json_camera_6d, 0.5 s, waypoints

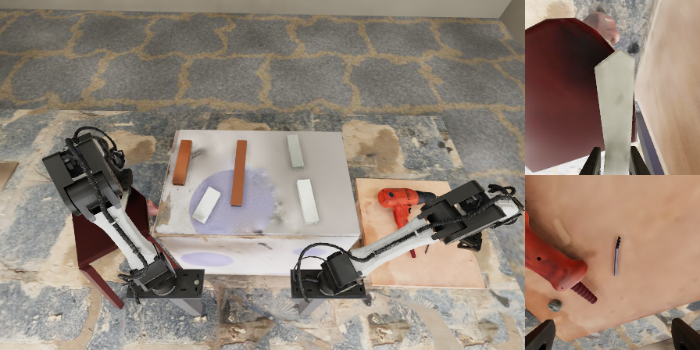R 613 208 955, -8 51 85, 85 49 -21, 93. L -467 55 971, -1 49 87, 99 -13 9, 22. Camera 1007, 2 -55 -84
{"right": {"position": [0.613, 0.208, 0.955], "rotation": [0.527, -0.704, 0.475, 0.846, 0.490, -0.212], "gripper": 0.093}, "left": {"position": [-0.467, 0.055, 0.971], "rotation": [-0.160, -0.864, 0.477, 0.987, -0.134, 0.088], "gripper": 0.022}}

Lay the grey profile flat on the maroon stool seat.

{"right": {"position": [0.613, 0.208, 0.955], "rotation": [0.527, -0.704, 0.476, 0.846, 0.490, -0.212], "gripper": 0.094}, "left": {"position": [-0.529, 0.083, 0.992], "rotation": [-0.335, -0.847, 0.412, 0.940, -0.274, 0.201], "gripper": 0.000}}
